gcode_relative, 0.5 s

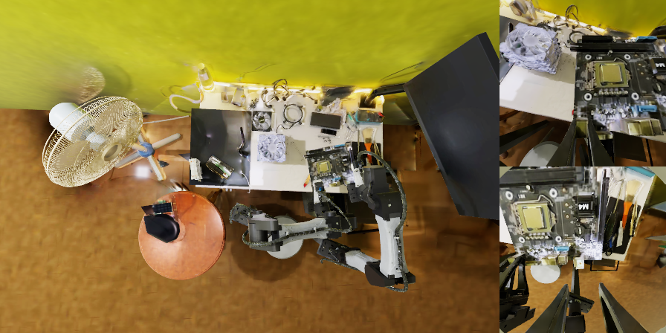R 279 -83 867, 19 2 -98, 52 -85 8, 43. L 226 37 795, 68 29 -67, 51 -84 15, 15. Camera 124 300 1834, 8 3 -100, 37 -93 1

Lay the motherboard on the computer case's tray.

T1 G91 G1 X-2.2 Y12.0 Z-3.8 A0.2 B0.3 C2.3 S42.2
T2 G91 G1 X-3.0 Y4.1 Z-7.0 A0.7 B1.6 C-0.7 S0.0
